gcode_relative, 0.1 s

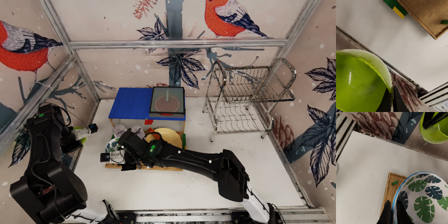R 213 285 161, 11 76 -64, 95 12 30, 7. L 275 477 180, 16 12 -98, -79 -57 -20, 4. Camera -48 61 797, 64 0 -77, -1 -100 -1

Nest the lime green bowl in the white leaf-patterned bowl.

T1 G91 G1 X1.0 Y1.6 Z-2.1 A-0.4 B0.1 C0.1 S0.0
T2 G91 G1 X0.0 Y0.0 Z0.0 A0.0 B0.0 C0.0 S0.0
